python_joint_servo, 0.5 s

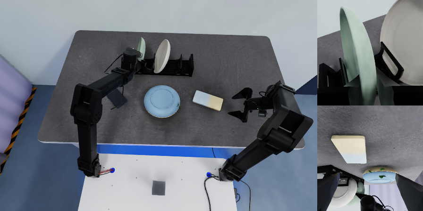R joints -29 101 71 -68 -44 77, 311 -346 112, 26 65 -71, -93 37 0, 91. L joints -19 121 87 5 0 8, 570 114 125, 82 -28 -49, -38 -92 -11, 11. Camera -99 11 882, 46 0 -89, 3 -100 1
right.servo_j([-0.511, 1.766, 1.247, -1.188, -0.775, 1.352])
right.gripper.move(0.091)
left.servo_j([-0.325, 2.108, 1.514, 0.085, -0.001, 0.135])
left.gripper.move(0.011)

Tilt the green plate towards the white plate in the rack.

right.gripper.move(0.092)
left.servo_j([-0.280, 2.082, 1.471, 0.145, 0.108, 0.037])
left.gripper.move(0.000)
